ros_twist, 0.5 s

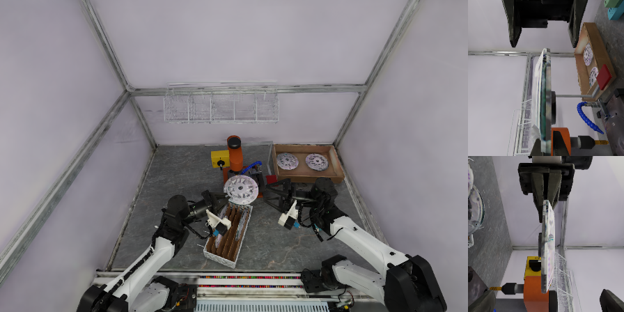R 249 -92 265, 26 97 -1, 1 1 100, 87. L 258 54 262, 38 -93 -2, -2 1 -100, 6. Camera -93 58 882, 66 -5 -75, -10 -99 -2

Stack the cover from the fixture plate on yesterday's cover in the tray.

right_twist: {linear: {x: 0.019, y: 0.080, z: -0.010}, angular: {x: 0.00, y: 0.01, z: 0.01}}
right_gripper: {position: 0.039}
left_twist: {linear: {x: 0.000, y: 0.000, z: 0.000}, angular: {x: 0.00, y: 0.00, z: 0.00}}
left_gripper: {position: 0.000}
